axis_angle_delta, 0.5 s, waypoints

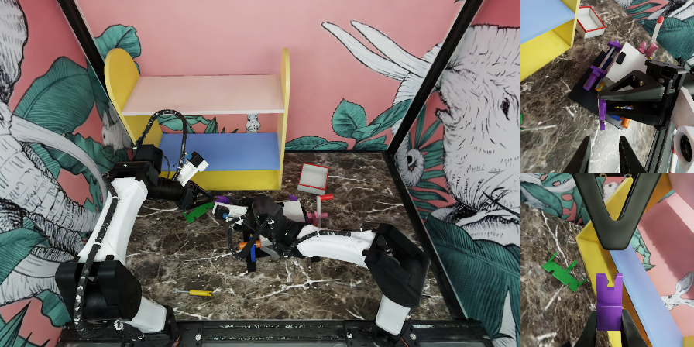R 328 131 214, 66 71 -23, 63 -37 68, 19. L 314 190 261, 22 -75 -62, -75 -54 39, 25. Camera -112 36 878, 64 0 -77, -1 -100 0

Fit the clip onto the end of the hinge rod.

right position: 0.0 0.1 0.3; rotation: 0.82 -0.57 0.08 0.4; gripper: 0.0
left position: 1.0 -2.9 -2.5; rotation: 0.24 -0.72 0.65 1.3; gripper: 2.4
